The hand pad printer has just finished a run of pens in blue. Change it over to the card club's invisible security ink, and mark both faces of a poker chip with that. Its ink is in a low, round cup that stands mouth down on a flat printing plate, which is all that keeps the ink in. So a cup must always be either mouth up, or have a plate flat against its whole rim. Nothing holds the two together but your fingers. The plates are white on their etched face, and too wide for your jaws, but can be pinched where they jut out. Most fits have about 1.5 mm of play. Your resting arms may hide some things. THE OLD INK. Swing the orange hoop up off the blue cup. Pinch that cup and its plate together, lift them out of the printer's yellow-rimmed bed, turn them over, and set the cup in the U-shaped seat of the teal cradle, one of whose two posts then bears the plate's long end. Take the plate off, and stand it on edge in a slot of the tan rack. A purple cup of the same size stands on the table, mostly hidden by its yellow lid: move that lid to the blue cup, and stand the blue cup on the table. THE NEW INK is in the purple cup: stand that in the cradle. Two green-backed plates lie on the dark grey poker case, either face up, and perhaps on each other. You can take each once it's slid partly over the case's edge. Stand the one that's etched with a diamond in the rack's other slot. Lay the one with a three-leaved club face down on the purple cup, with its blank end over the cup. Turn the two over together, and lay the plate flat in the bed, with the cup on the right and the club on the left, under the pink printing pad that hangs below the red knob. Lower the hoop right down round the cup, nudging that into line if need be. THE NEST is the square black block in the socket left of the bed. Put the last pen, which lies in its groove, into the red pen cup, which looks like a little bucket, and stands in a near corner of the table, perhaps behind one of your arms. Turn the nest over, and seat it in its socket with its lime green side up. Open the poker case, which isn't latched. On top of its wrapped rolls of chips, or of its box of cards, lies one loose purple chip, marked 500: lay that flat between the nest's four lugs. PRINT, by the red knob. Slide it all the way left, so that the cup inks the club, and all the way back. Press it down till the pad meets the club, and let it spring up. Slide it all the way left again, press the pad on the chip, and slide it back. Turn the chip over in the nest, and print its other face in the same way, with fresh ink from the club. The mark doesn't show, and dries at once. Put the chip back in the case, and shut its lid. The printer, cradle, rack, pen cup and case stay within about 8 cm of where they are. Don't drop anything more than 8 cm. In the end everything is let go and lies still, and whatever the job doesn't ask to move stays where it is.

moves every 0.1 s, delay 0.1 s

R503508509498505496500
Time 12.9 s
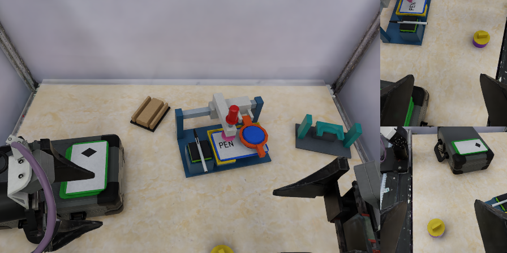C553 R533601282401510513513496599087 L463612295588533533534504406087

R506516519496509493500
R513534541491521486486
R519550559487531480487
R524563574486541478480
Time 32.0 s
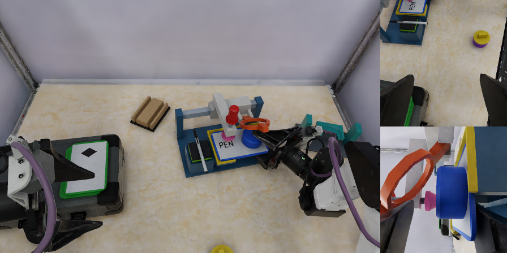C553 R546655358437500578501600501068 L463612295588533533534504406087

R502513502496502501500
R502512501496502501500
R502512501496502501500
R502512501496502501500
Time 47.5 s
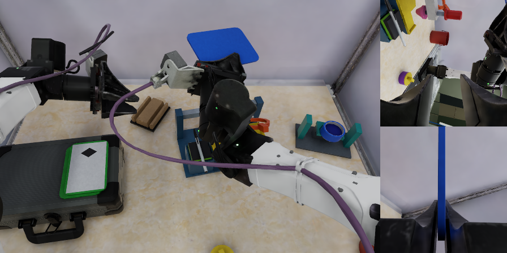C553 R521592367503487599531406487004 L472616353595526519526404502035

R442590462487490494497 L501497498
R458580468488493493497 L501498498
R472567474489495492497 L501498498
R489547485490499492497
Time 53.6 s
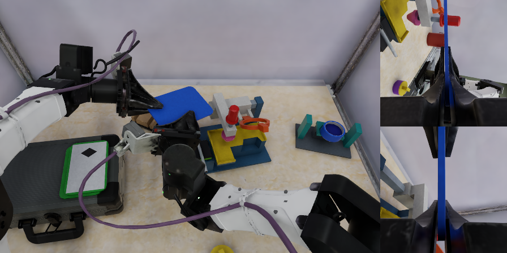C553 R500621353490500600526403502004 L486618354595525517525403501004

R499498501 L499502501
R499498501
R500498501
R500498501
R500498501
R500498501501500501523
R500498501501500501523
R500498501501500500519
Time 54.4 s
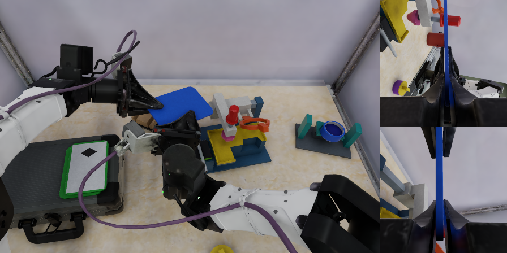C553 R501621353491499600528404501015 L486618354595525517525403501004

R499503500499499496500 L499497499
R499504500499499496500 L499496499
R499503500499499496500 L499496499
R499503501499499496500 L500496499
R499503493499499496500 L500496499
R500503486499499497500 L500496499
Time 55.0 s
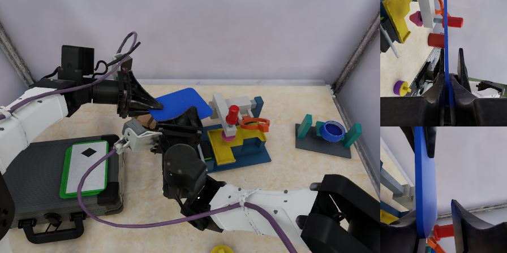C553 R501620353491498600530405500026 L486619354595525517525403502004

R503506467497498498500 L498491504505498503498
R505508449496498500500 L496486509510497506498
R512518431489494509505 L491478522524493514498
R520529425481491518506 L487472532535491521498
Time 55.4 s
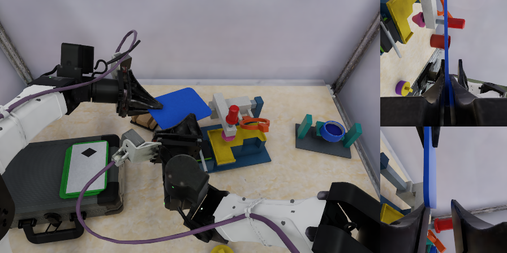C553 R500619344486498599530405503026 L485618355594529520530405500004

R530550425468491526512 L484480538542490528498
R535570426458491528508 L482489541545490532498
R533587425448495527512 L479511544545489536498
R532602421441498523508 L481525544544489539498
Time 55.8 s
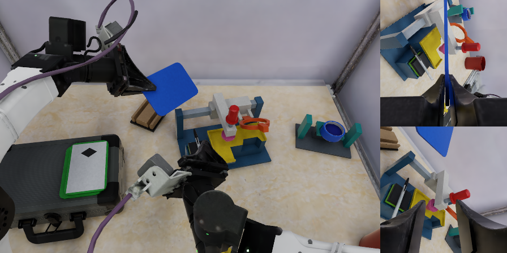C553 R506618323470509595560424526039 L479615367580542542556422472004

R534609419436505518512 L482538546544490540498
R540614414432511514507 L482547547544491541498
R547610413433520509511 L482547547542492537498
R552603413434527505507 L483541548540493533498
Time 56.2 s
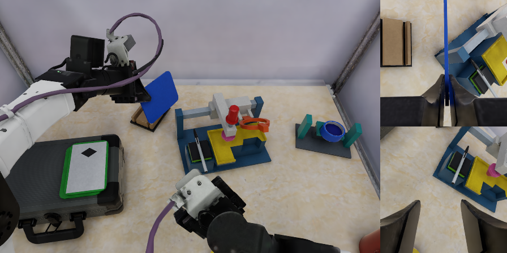C553 R509634304456541580576468557052 L473635376555557561583463459004

R550586427445528498507 L489530542534494522498
R548569442457526494500 L495526535526496514498
R541549461472519490500 L500513525519498506498
R534537475483512488500 L504498519516499500498
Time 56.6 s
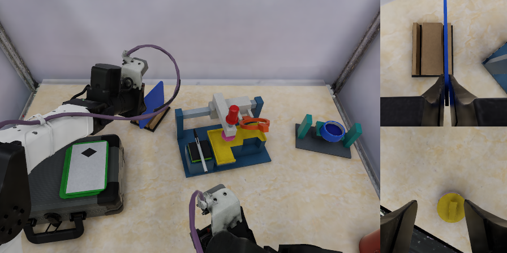C553 R515651287462571559587506549059 L468652384538556574590496457004

R531530484490507487500 L506487515513500497498
R529526489494504486500 L504484513511499497498
R529525491496503485500 L503484512510499496498
R529525492497503485500 L503484511509499496498
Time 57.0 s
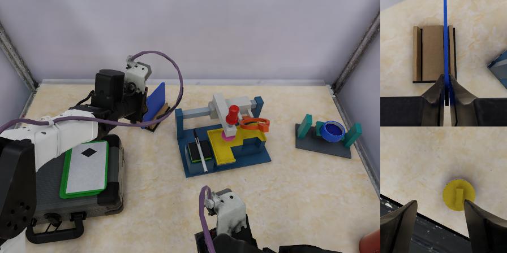C553 R516654283463576554589512543059 L469654385537553576590500456004

R527524493497502485500 L502485511509499496498
R525521496498502486500 L503486510509499496498
R519513499500501489500 L503488508507499497498
R512506501501501494500 L503491505505500497498
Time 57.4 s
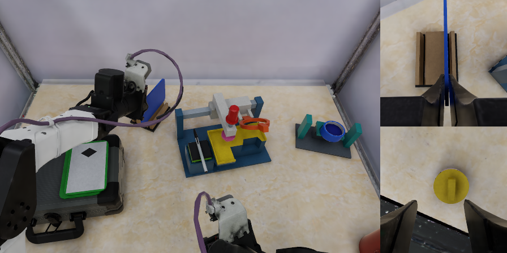C553 R521659281471581552591505542059 L469653387537550578590501457004

R506501502502500497500 L503492504504500497498
R502499502 L503494502502500497498
R500498501 L503497500
R498498501 L502498499
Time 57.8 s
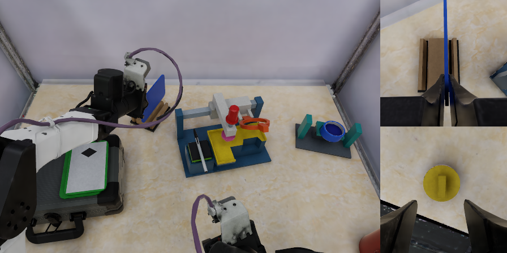C553 R524660281476581553591501541059 L469651388537546581591502458004

R498498500
R498498500
R498498500
R498498500
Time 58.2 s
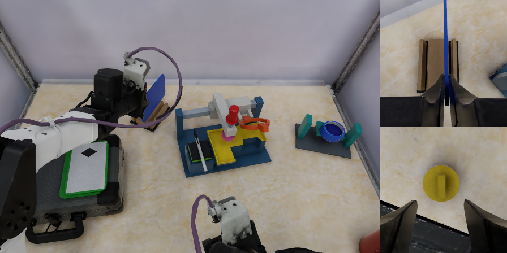C553 R524660281476581553591500541059 L469651388537546581591501458004

R498499500
R498498500
R498499500
R498499501 L502502498
R498499501 L504504497499501500498
R498499501 L504506496
L505509495
L506509495
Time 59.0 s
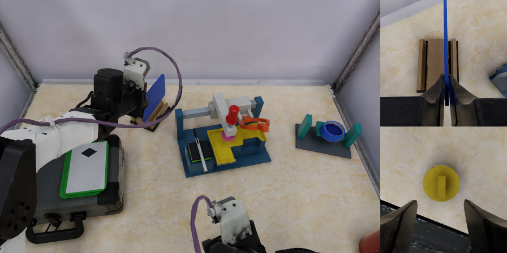C553 R524660281475581553591500542059 L469651388537546581591501458004

L506507496
L506503498
L505501499
L504501500
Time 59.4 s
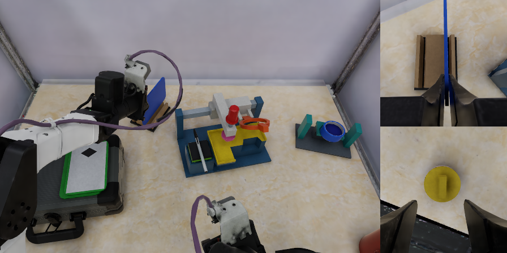C553 R523660281475581553591501542059 L470653387537547580591500458004

L505501500
L504501500
L503502500
L501503500
L499503500
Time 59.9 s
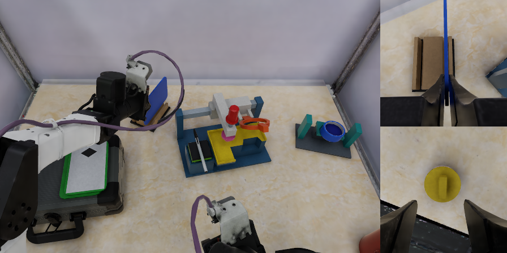C553 R523660281475581553591501542059 L471652387538546580590500457004

L499503500
L499503500
L499502500
L499502500
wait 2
L500502500
L499504500
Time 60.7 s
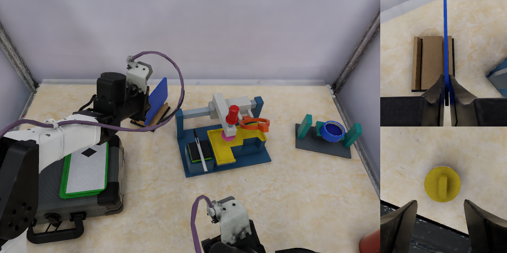C553 R523660281475581553591501542059 L471653387538546580590500457004

L500508500
L500511500
L500508501
L500507501
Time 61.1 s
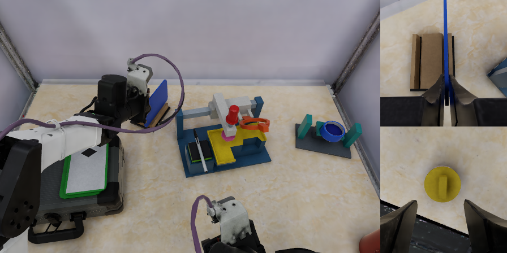C553 R523660281475581553591501542059 L471655387538547580590500457004

L500505501
L500506501
L500506501
L500506501
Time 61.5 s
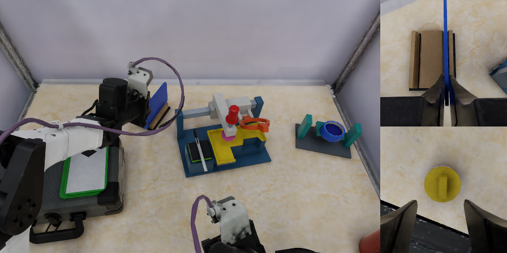C553 R523660281475581553591501542059 L471658387537547580590500457004

L500505501
L500502501
hold
hold
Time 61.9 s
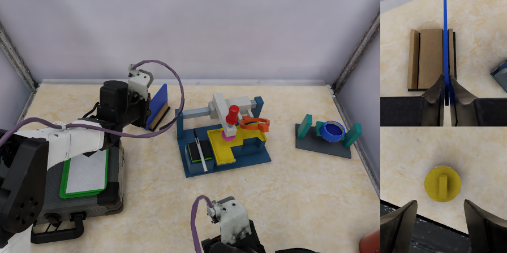C553 R523660281475581553591501542059 L471659387537546580591501457004

hold
hold
R500502501 L500500500499501500532
R499505502500501501500 L500500500500501500532
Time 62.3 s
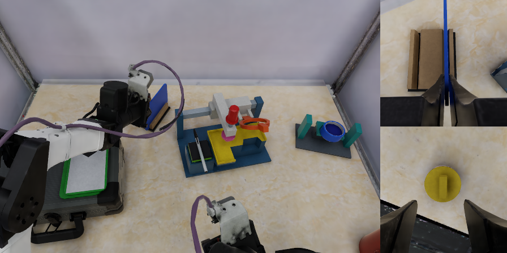C553 R523660281475581553591501542059 L471660387537546580591501457006

R498513504 L497496496499501500527
R498521506500502500500 L495493491
R501526506499502499495 L493489484
R502525506499502498495 L492483480
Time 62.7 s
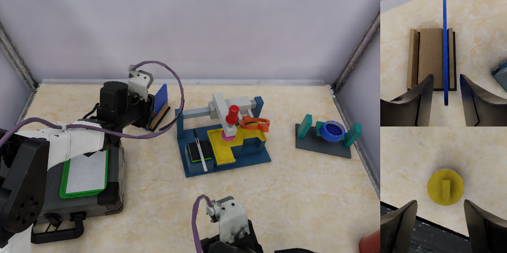C553 R522662282473580553591503541059 L471661386538547580590500457034

R501520505 L493472481
R500516504 L493465486503501499500
R501515503 L493468488503501499500
R503514502 L493478489
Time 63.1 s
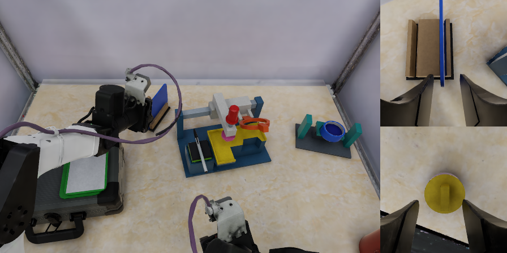C553 R521666284474580554592503540055 L470658381538547580590500457034

R503513502 L493485489
R504513502 L492486489
R505514501 L491484489
R505514501499501497500 L491481489
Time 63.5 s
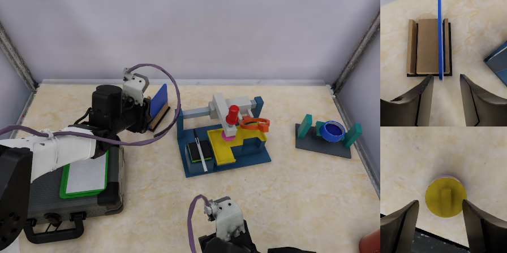C553 R521667284473580554592504540055 L469657379538547580590500457034

R505513500499501497500 L492481491
R505511501 L493483493
R505510500 L494487494
R506509500 L494490494
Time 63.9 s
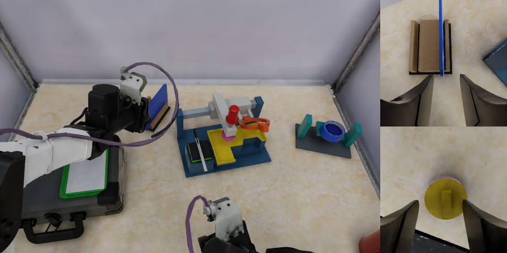C553 R521668284474580554592504540055 L468654378539546580590500457034

R506510500 L494490494
R506510500 L494490494
R506509499 L495490496
R503505500500500498460 L497492498
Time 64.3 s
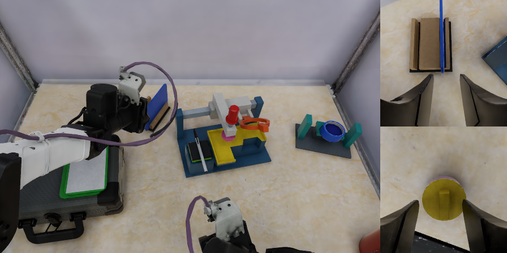C553 R522670285475581553592502539055 L467653377539546580590500457034

R501501500500500500460 L499498499
R500500500500500500460 L501502499
R500500500500500500483 L501503500
R500500500500500500489 L501502501
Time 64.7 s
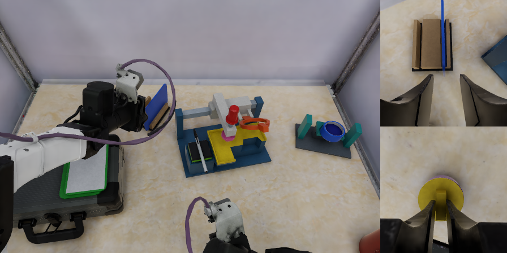C553 R522671284476581553592502539012 L467651376539547580590500456034

R500500500500500500489
R500500500500500500489
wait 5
R500495500
R500491500
R508482507500501500490
R515474514500503500490
R533468532501506500490
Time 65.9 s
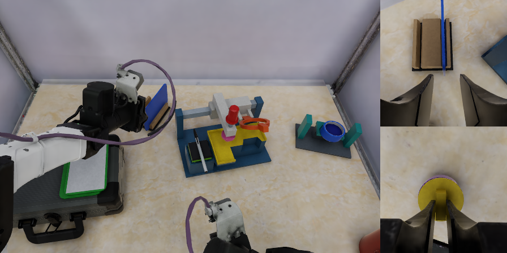C553 R524670285477581553592501538012 L467651376539547579590500456034

R545466547501508501490
R557469557501510500490
R561473559501508499490
R558474558500505499490
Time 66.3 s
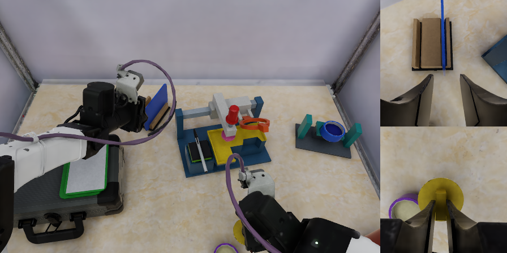C553 R540663301486581557598502521012 L467652376539547579590500456034

R555473560501503499490 L500498501
R553472563502502500490 L500498501
R552473565502501500490 L500497501
R553472567503502501490 L499498501
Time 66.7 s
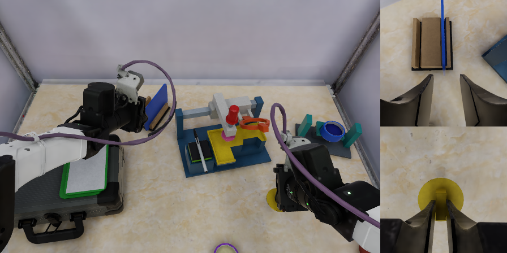C553 R562659319497583556600500505012 L467652376539547579590500456034

R553470570505503502490
R554468572506504502490
R555468572506505501490
R556469571505506501490
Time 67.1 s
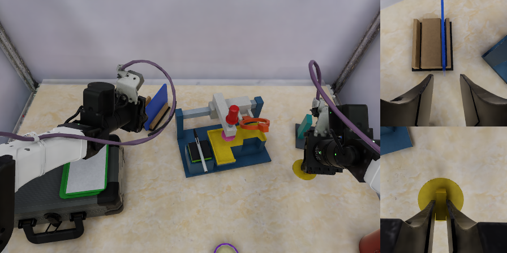C553 R582654339504583556600500494012 L467652377539547579590500456034

R557470568504507500490
R556473563503507501490
R556476560502508501490
R542487545501506501490
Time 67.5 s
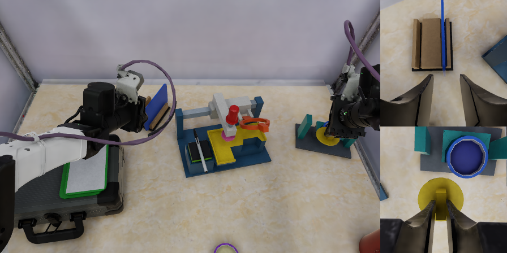C553 R602648361511581558598500482012 L467652377539547579590500456034

R529497533500504501490
R511505514
R501505507
R499497505
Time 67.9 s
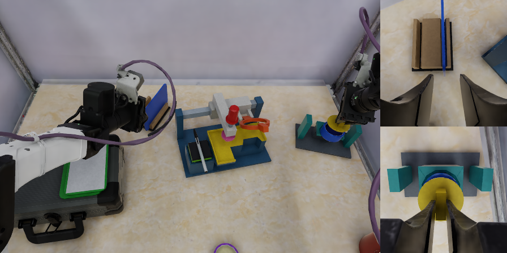C553 R612650371514582556597500476012 L467652377539547579590500456034

R499492505503499500490
R499492505503499500490
R499492505503499500490
R499492505503499500490
R499492505503499500490
R499492505503499500490
R499492505503499500490
R499492504
R500492504
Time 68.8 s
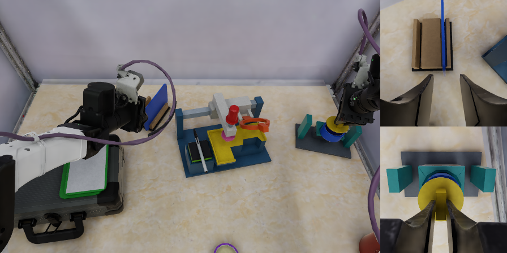C553 R612650371513582556597500477012 L467652377539547579590500456034

R500493504
R500493503
R501494502
R500494502
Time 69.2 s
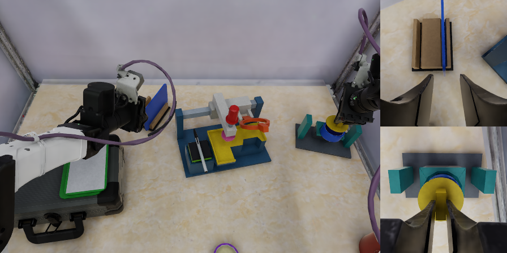C553 R612650372513582556597501477012 L467652377539547579590500456034

R500495501
R500495501
R500497500
R500497500
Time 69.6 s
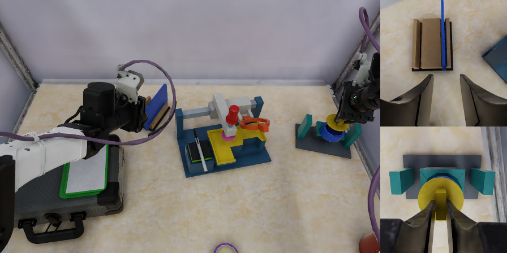C553 R612649372513581557597501477012 L467652377539547579590500456034

R500498499
R500498499
R500498499
R500498499
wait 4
